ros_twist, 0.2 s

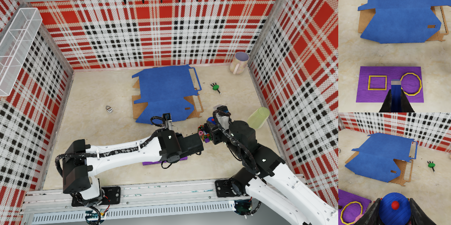R 228 -193 225, 85 30 -43, 35 -93 5, 41. L 188 -6 177, 64 6 -77, 8 -100 -1, 12. Camera -111 3 874, 51 -3 -86, -6 -100 0

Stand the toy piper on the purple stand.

right_twist: {linear: {x: -0.001, y: 0.005, z: 0.000}, angular: {x: 0.00, y: 0.00, z: 0.00}}
right_gripper: {position: 0.027}
left_twist: {linear: {x: -0.002, y: 0.000, z: 0.000}, angular: {x: -0.02, y: 0.00, z: 0.00}}
left_gripper: {position: 0.000}
